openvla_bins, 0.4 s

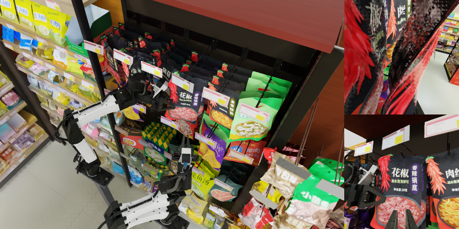R 53 90 971, 4 -99 11, 100 4 -3, 10. L 9 -40 1094, 94 30 -13, -30 63 -72, 19. Camera 2273, 0 -63 -77

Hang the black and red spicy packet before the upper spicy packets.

128 128 128 128 128 128 28 135 123 134 134 138 125 0
